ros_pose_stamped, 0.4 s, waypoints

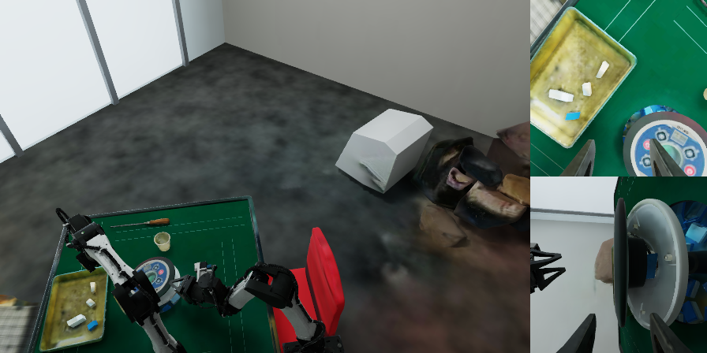R 255 237 107, 46 86 -22, -4 -23 -97, 48. L 321 482 224, 26 24 -94, 69 -72 0, 49. Camera -439 4 1328, 70 -10 -71, -14 -99 0
right_pose: {position: {x: 0.2553, y: 0.2366, z: 0.1071}, orientation: {x: -0.765, y: 0.162, z: -0.175, w: 0.599}}
right_gripper: {position: 0.0483}
left_pose: {position: {x: 0.3209, y: 0.4825, z: 0.2236}, orientation: {x: -0.913, y: -0.367, z: -0.167, w: 0.065}}
left_gripper: {position: 0.0485}

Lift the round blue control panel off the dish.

right_pose: {position: {x: 0.2583, y: 0.2385, z: 0.1105}, orientation: {x: -0.759, y: 0.163, z: -0.180, w: 0.604}}
right_gripper: {position: 0.0477}
left_pose: {position: {x: 0.3212, y: 0.4827, z: 0.2238}, orientation: {x: -0.913, y: -0.367, z: -0.168, w: 0.065}}
left_gripper: {position: 0.0498}
